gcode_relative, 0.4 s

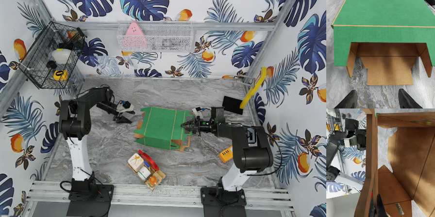R 310 -124 116, 14 96 -25, -4 -24 -97, 3. L 379 159 75, -13 -81 -57, -99 14 2, 59. Camera -116 -43 903, 56 3 -83, 3 -100 -1

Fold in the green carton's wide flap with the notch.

T1 G91 G1 X-12.4 Y1.6 Z-5.6 A-0.4 B1.9 C-0.1 S0.0
T2 G91 G1 X0.4 Y-0.2 Z0.6 A-0.3 B-0.2 C0.1 S60.1
